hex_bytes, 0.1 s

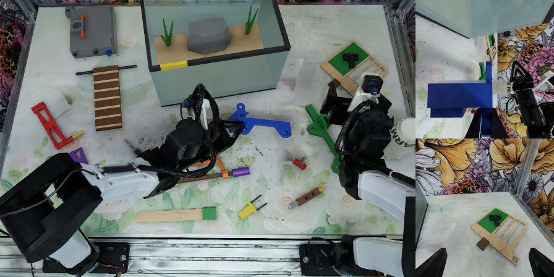R 339 713 384, 18 23 96, 98 -3 -18, 94. L 63 736 298, 78 34 53, 39 -92 1, 12. Camera 844, -1 94 34, 100 2 0

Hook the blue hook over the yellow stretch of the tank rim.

800800800800800800000800800800800800800FFF
